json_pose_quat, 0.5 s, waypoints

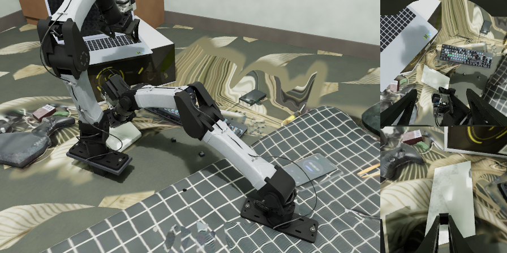R 161 350 90, 25 61 -75, 92 -40 -2, 17. L 278 342 372, 45 -2 -89, 0 -100 3, 92. Camera -584 -310 822, 71 33 -62, 42 -91 0
{"right": {"position": [0.161, 0.350, 0.090], "rotation": [0.202, -0.785, -0.508, -0.291], "gripper": 0.017}, "left": {"position": [0.278, 0.342, 0.372], "rotation": [0.013, 0.973, 0.004, 0.229], "gripper": 0.092}}

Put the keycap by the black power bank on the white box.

{"right": {"position": [0.159, 0.360, 0.056], "rotation": [0.201, -0.779, -0.511, -0.303], "gripper": 0.003}}
